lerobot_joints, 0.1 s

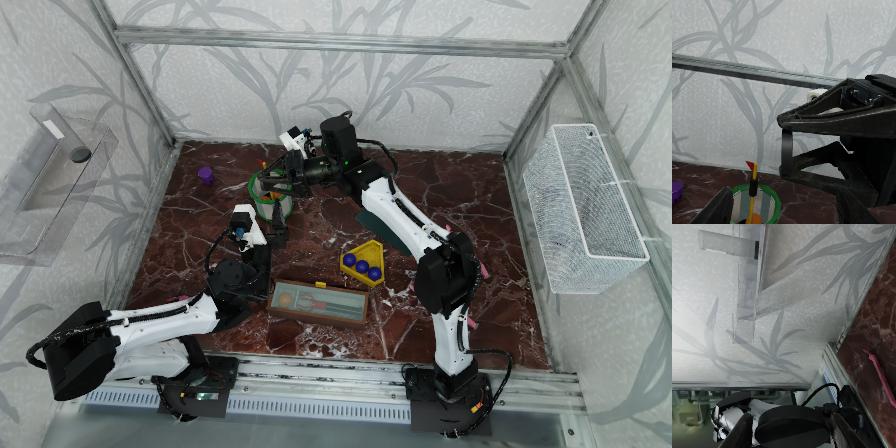R joints 37 117 110 -14 -62 61, 343 132 329, -17 97 -18, 20 -15 -97, 44. L joints -53 67 28 58 -56 8, 290 138 315, 98 5 19, 2 -99 14, 64. Camera -139 -43 972, 51 3 -86, 6 -100 0
{"right_j1.pos": 36.6, "right_j2.pos": 116.9, "right_j3.pos": 109.9, "right_j4.pos": -14.2, "right_j5.pos": -61.5, "right_j6.pos": 60.9, "right_grip.pos": 48, "left_j1.pos": -53.4, "left_j2.pos": 66.7, "left_j3.pos": 28.2, "left_j4.pos": 58.4, "left_j5.pos": -55.7, "left_j6.pos": 8.2, "left_grip.pos": 70}

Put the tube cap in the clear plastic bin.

{"right_j1.pos": 36.8, "right_j2.pos": 116.8, "right_j3.pos": 109.9, "right_j4.pos": -14.2, "right_j5.pos": -61.6, "right_j6.pos": 60.9, "right_grip.pos": 0, "left_j1.pos": -53.4, "left_j2.pos": 66.7, "left_j3.pos": 28.2, "left_j4.pos": 58.4, "left_j5.pos": -55.7, "left_j6.pos": 8.3, "left_grip.pos": 67}
